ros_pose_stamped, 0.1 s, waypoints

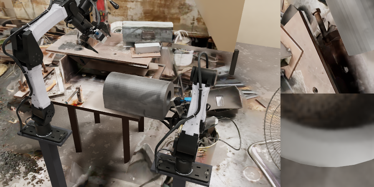R 317 -158 -6, 24 96 -11, 97 -23 7, 83. L 336 162 313, 39 -50 -78, -70 40 -60, 92. Camera -707 -382 845, 77 27 -57, 33 -95 0
right_pose: {position: {x: 0.3167, y: -0.1579, z: -0.0063}, orientation: {x: -0.571, y: -0.481, z: -0.539, w: 0.390}}
right_gripper: {position: 0.0826}
left_pose: {position: {x: 0.3356, y: 0.1622, z: 0.3132}, orientation: {x: -0.441, y: 0.833, z: -0.328, w: 0.058}}
left_gripper: {position: 0.0917}

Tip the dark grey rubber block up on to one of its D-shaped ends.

right_pose: {position: {x: 0.3152, y: -0.1564, z: 0.0054}, orientation: {x: -0.559, y: -0.493, z: -0.548, w: 0.379}}
right_gripper: {position: 0.0822}
left_pose: {position: {x: 0.3356, y: 0.1621, z: 0.3132}, orientation: {x: -0.443, y: 0.832, z: -0.328, w: 0.061}}
